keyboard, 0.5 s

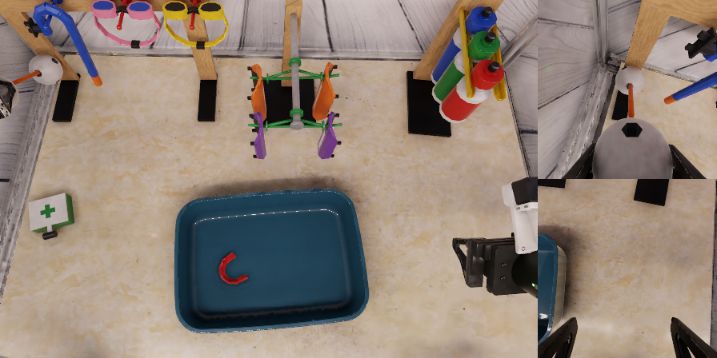R 327 536 90, -5 85 52, 100 1 7, 87. L -487 545 356, -1 64 77, 97 -19 17, 62. Camera 754, 0 94 34, 100 0 0

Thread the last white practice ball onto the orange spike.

L> f8 w9 x14
